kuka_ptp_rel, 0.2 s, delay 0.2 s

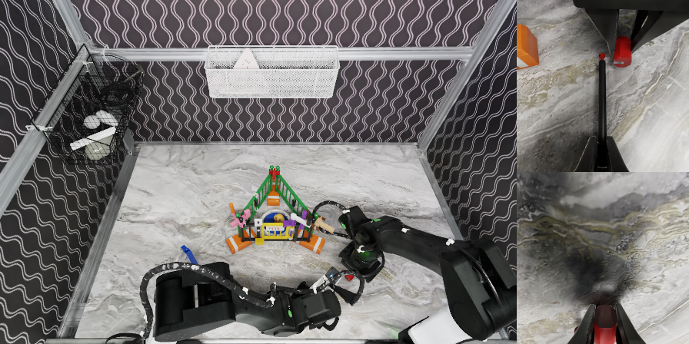R joints 24 89 45 -46 -1 72, 213 -211 17, 0 1 -100, -75 -67 0, 19. L joints -79 110 51 10 -24 -25, 149 -112 20, 51 -51 -69, -71 -71 -1, 11. Camera -125 56 891, 63 1 -78, 0 -100 -1

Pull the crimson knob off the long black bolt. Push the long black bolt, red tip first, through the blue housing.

R: PTP_REL {A1 -1.83, A2 -2.04, A3 2.77, A4 -7.51, A5 -0.07, A6 0.10}
R: GRIP(7.3)
L: PTP_REL {A1 -0.12, A2 0.01, A3 -0.22, A4 0.13, A5 -0.02, A6 -0.20}
L: GRIP(0.6)
